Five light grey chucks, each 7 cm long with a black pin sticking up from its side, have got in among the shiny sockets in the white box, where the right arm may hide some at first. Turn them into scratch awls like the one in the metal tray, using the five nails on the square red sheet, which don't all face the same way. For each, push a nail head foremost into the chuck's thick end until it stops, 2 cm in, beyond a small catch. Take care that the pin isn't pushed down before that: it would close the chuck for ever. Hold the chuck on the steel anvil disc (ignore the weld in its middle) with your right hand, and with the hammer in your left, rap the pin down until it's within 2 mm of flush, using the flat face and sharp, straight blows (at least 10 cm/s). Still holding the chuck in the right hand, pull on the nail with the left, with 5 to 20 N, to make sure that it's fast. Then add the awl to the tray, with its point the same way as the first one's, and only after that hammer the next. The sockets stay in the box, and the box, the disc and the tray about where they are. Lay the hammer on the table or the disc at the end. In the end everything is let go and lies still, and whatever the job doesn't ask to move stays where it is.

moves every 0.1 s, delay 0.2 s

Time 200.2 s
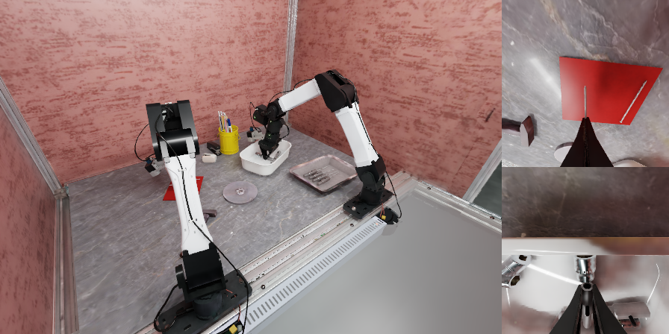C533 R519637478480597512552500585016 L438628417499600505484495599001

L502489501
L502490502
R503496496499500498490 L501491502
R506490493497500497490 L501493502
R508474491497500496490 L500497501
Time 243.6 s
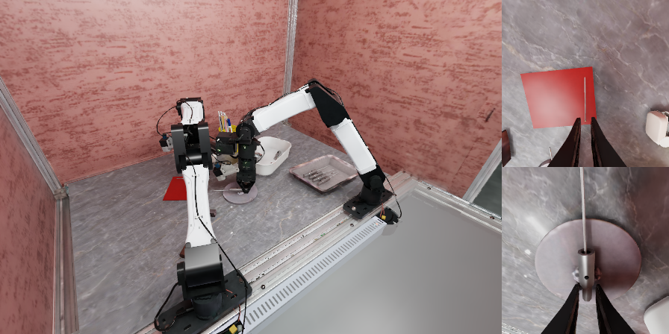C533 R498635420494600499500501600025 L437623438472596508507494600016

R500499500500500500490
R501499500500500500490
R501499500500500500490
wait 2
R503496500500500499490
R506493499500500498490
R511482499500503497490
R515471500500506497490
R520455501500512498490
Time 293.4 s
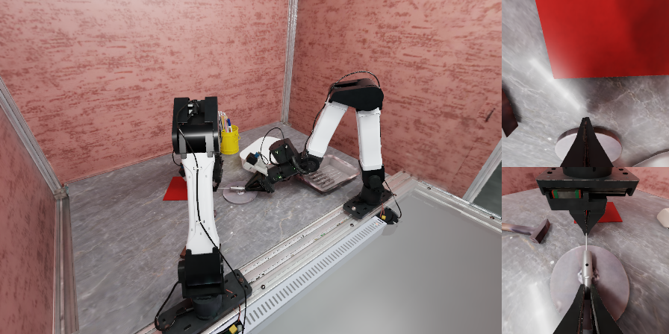C533 R498634419413550500500499600011 L465635416498600506499494600004

hold
R498499500
R498498500
R497499500500500502490
R496501500
R497506500 L495496496499500501500
R498510500500500501490 L492492493497500501500
R499510500 L478481492497501501505
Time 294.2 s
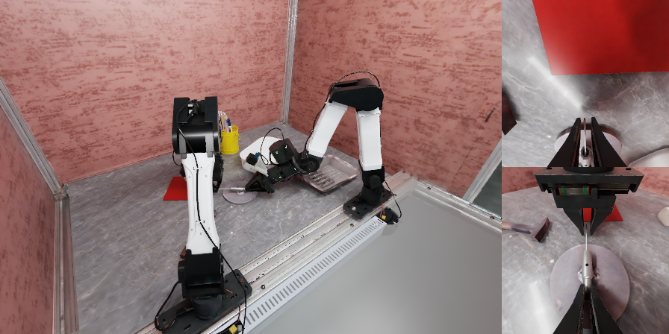C533 R498634419413550500500499600011 L465635416500600507499493600017

R499506500 L464470493497501502505
R501504500499500499516 L446463496499507505520
R501503500499500499516 L436462496500514507517
R503503499499500497513 L433465496500523510521
R505503499499501496500 L434468497500530512513
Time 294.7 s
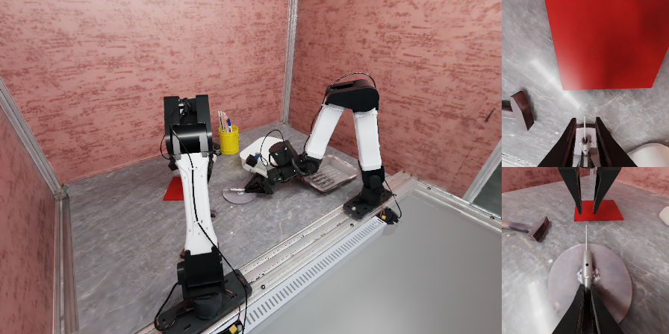C533 R498636419413550500500499600025 L451625417498600508501492600037

R510509499498501489500 L448475498499529511507
R515513498497501483500 L461483499499526508500
R521515498497501473500 L479493497498518505500
R527517497497501464500 L490499497497512503500
R527514497498501457500 L496500498498507502500
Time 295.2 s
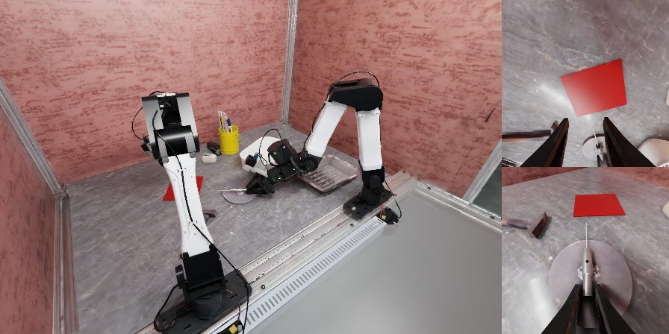C533 R499636419418558499500501600025 L430615418491599513528490595050

R528512496498501453500 L497500499499504502500
R530511494499500452500 L497499500
R534513493499499450500 L497499500
R535519494499499448500 L498499500
R535518494498499448500 L498499501
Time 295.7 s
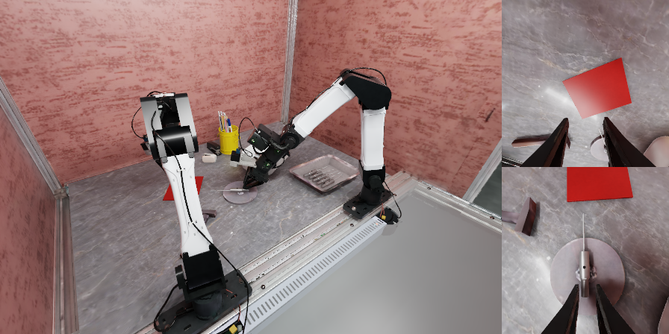C533 R497630420446584500501501600025 L430615418491599512534492594050

R528514495499499455500
R522511495499499462500
R519512495500499473500
R515514495500499481500
R517513496500499486500
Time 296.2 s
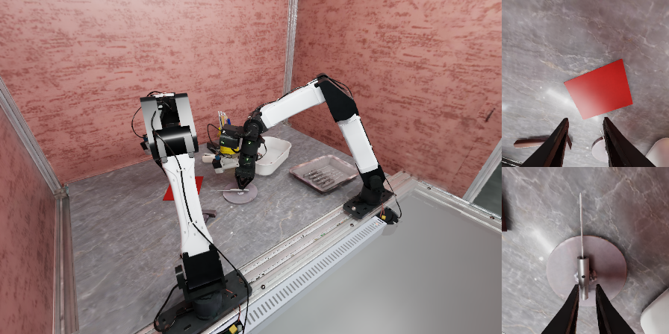C533 R493632420482598499501501600025 L429615417490599511534493594050

R513511496500500490500
R511509497500500492500
R511507497500500493500
R510507496500500493500
R511507496500500493500
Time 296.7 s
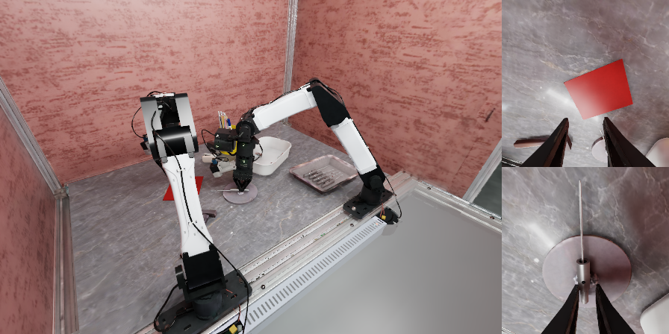C533 R494633420488599499501501600025 L429615417490599511534493594050

R511507496500500493500
R511507496500500493500
R509506497500500494500
R507504498500500496500
R504501500
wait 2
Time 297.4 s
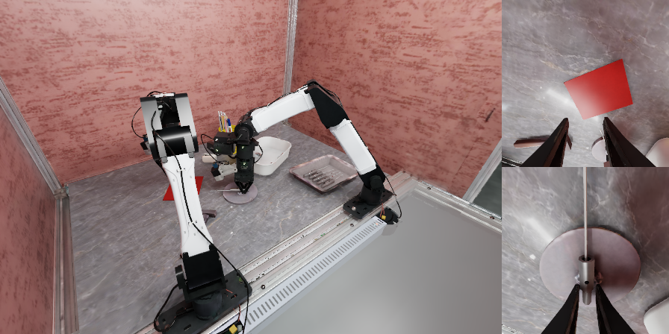C533 R496635419494600499500501600025 L429615417490599511534493594050

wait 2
R501499500
R504499500
R503499500500500500475
R503499500500500500475
R502499500500500501489
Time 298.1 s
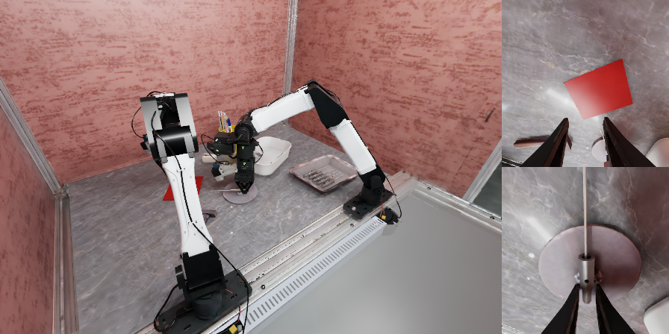C533 R497635419494600499500501600011 L429615417490599511534493594050

R502499500500500501490
R504496500499500500490
R506492500499500499490
R511480499499503498490
R516469499499505497490
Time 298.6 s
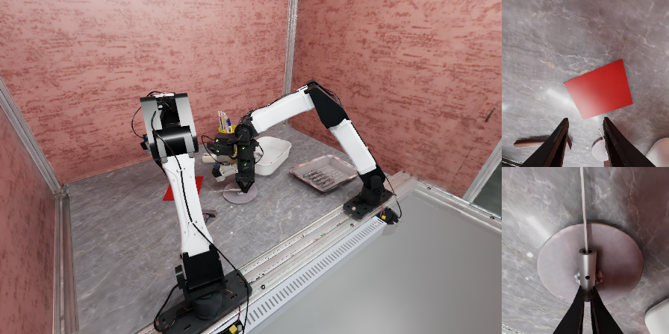C533 R497636419494600499500501600011 L429615417490599511534493594050

R521454500500511498490
R520441502500516501490
R522441504501525504490
R525448505501532506490
R536467507501542504490
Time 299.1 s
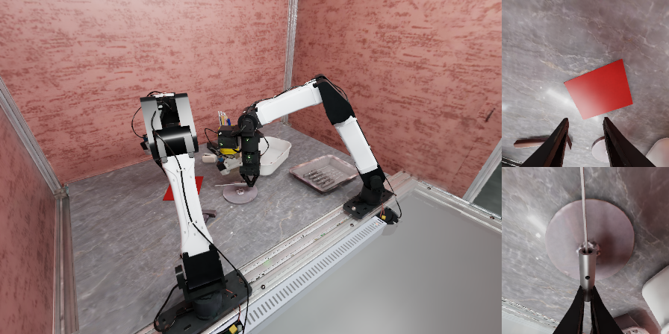C533 R504623418497600499512501599011 L429615417490599511534493594050

R548484509500550502490
R554494509500555500490
R551496509501558501490
R547494509502559502490
R547493509502559503490
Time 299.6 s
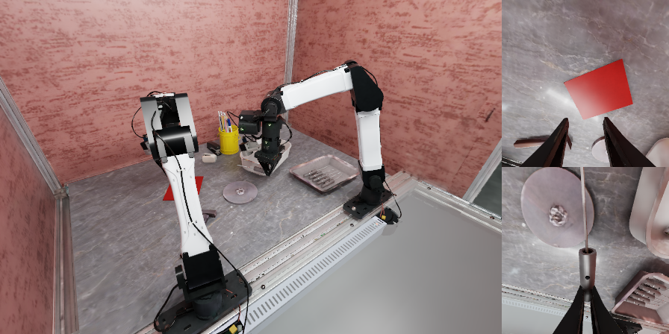C533 R523616418498600502563500577011 L429615417490599511534493594050

R549495509502559502490
R551496509502559502490
R551496508503559501490
R552497507503560500490
R553497506503559499490
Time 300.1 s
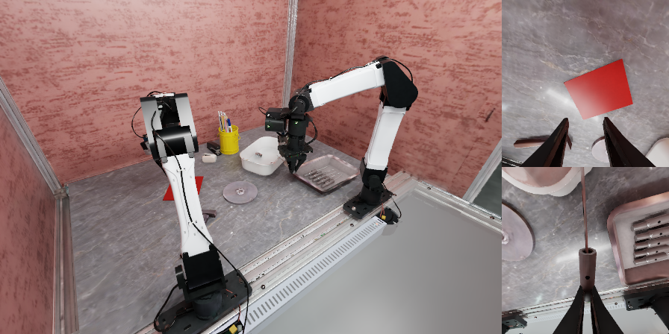C533 R543615420500600504598499518011 L429615417490599511534493594050

R557498506502559498490
R557499506502559498490
R557500506502558498490
R546505506502550499490
R537510507502543500490
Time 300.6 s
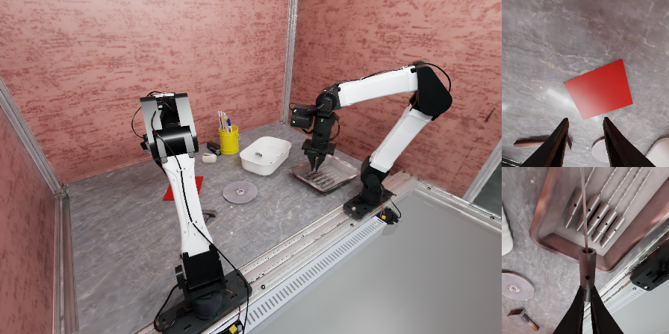C533 R561614422501600504585502448011 L429615417490599511534493594050

R522521507502528500490
R512528507503517501490
R505532506503508501490
R503532506503504501490
R504525505502502500490
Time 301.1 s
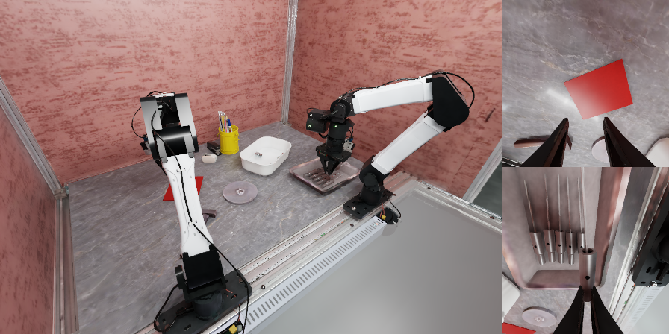C533 R571623423503600503561501421011 L429615417490599511534493594050

R506520503501502498490
R504511503
R503506503
R503503503
R504502502
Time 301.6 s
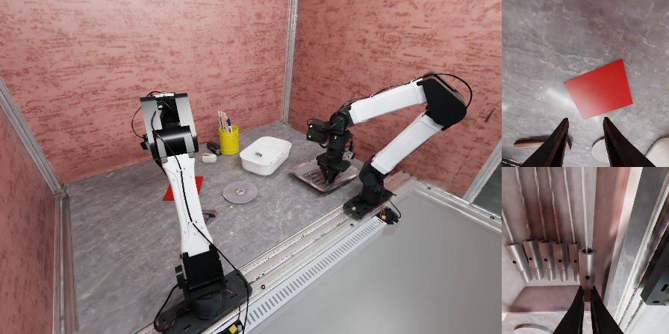C533 R572629423504600503560501420011 L429615417490599511534493594050

R505502502
R505502501
R503501501
R502501501
hold
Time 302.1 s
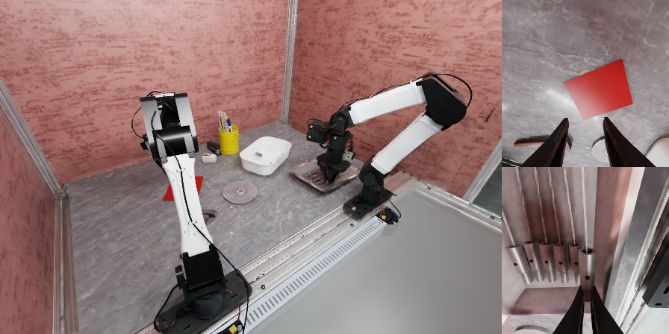C533 R573630424505600504559501420011 L429615417490599511534493594050

hold
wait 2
R497502500500499501490
R493504500501499502490
R492508500
R491511499
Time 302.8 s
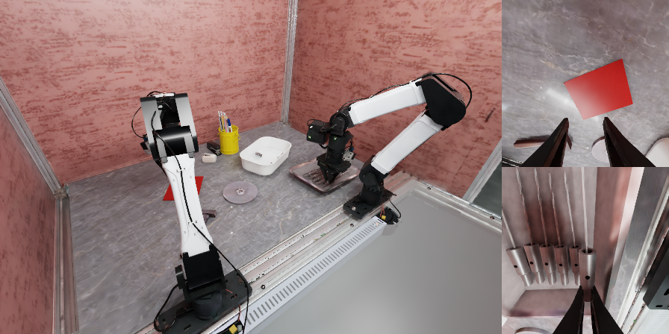C533 R573631424505600505559501419011 L429615417490599511534493594050

R493512499
R495512499
R498509499500500501490
R499506498500500500490
R498503499
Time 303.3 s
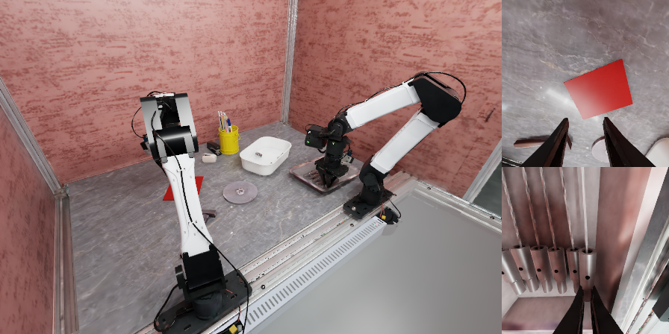C533 R572635424505600505559501419011 L429615417490599511534493594050

R498501499
R497500499
R497500499
R498499498500499500514
R499498498500499500510
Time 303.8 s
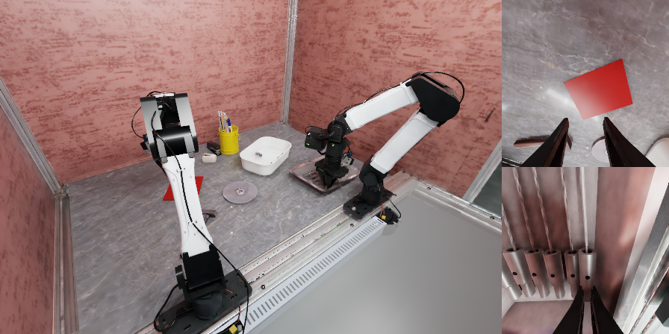C533 R572636424506600504558500419011 L429615417490599511534493594050

R500496498499499500508
R502495496
R505491496498500498500
R507487495497500497500
R508475498499498494511
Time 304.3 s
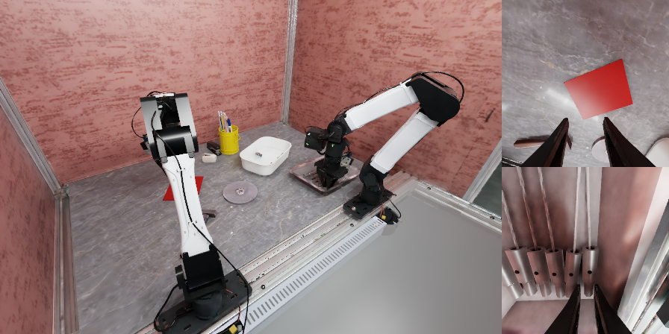C533 R572636424505600505559501419021 L429615417490599511534493594050

R507465501500496492511
R502454510504491490519
R498448517507486488513
R493447521508483487513
R492450522508482486506
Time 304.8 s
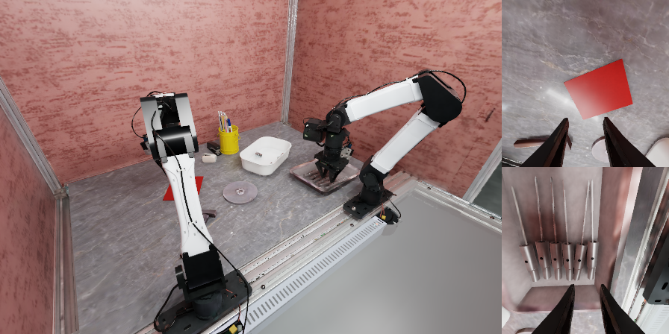C533 R570624427510599510563501422043 L429615417490599511534493594050

R492461517506485490500
R492471512504487493500
R498483505501491495500
R501490501500494496500
R503493500500496497500
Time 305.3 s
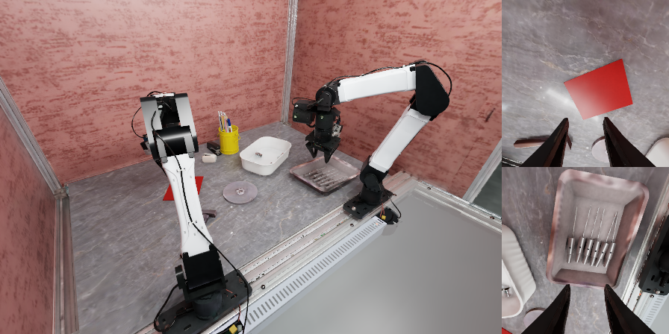C533 R564610434515597521574503433049 L429615417490599511534493594050

R503494499500497498500
R501494500500497498500
R501494500
R500495500
R500497500
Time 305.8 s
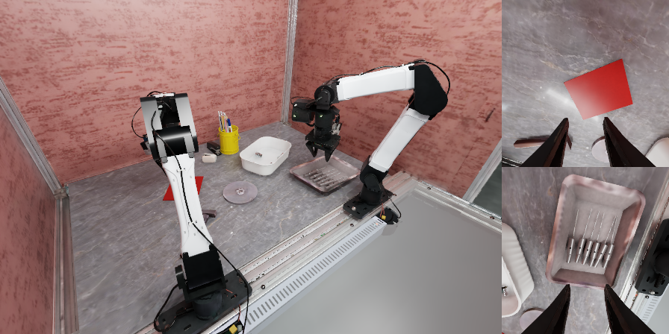C533 R565609434517596521575501434049 L429615417490599511534493594050

hold
hold
hold
hold
hold
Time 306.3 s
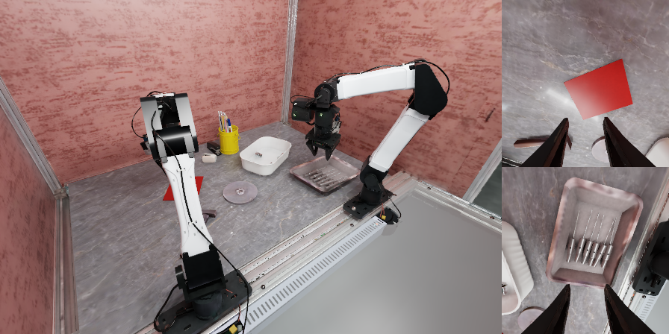C533 R565609434518596521576500435049 L429615417490599511534493594050

hold
hold
hold
hold
hold
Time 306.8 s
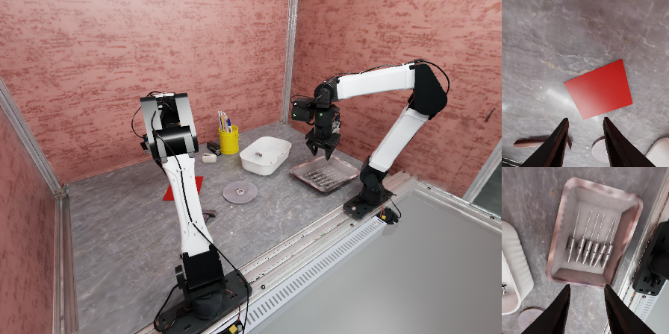C533 R565609434518596521576500435049 L429615417490599511534493594050

hold
hold
hold
hold
hold
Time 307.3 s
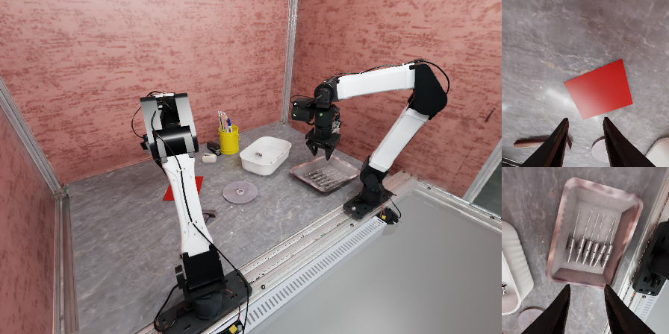C533 R565609434518596521576500435049 L429615417490599511534493594050

done
